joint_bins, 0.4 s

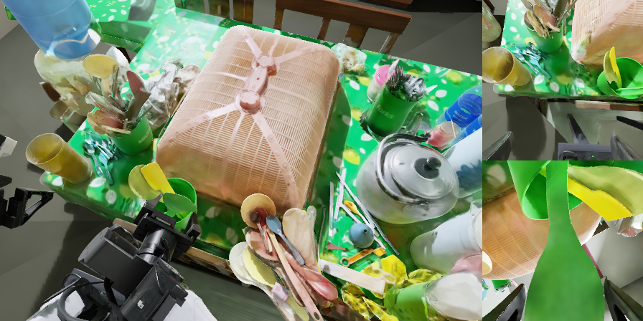R joints 75 123 114 -42 48 -107, 259 171 225, 82 22 -53, 4 90 44, 76. L joints 54 66 90 -93 27 49, 178 423 314, 56 -1 -83, 0 -100 1, 92. Camera 153 -18 768, 43 16 -89, 34 -94 0

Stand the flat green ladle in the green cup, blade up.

129 140 130 134 129 124 201 128 128 128 128 128 128 255
